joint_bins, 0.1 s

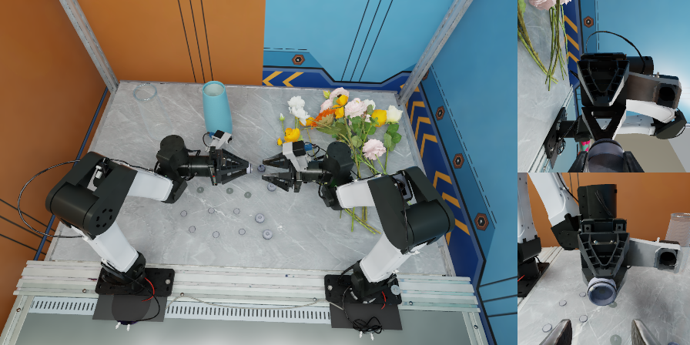R joints 21 97 31 66 -69 1, 263 -35 175, 0 100 -1, 100 0 -1, 45. L joints -23 98 33 67 66 -91, 266 24 177, 1 -100 1, 0 1 100, 26. Camera -139 -12 837, 51 0 -86, 3 -100 2

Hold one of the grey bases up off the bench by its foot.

130 128 130 127 129 128 120 128 128 128 128 128 128 32
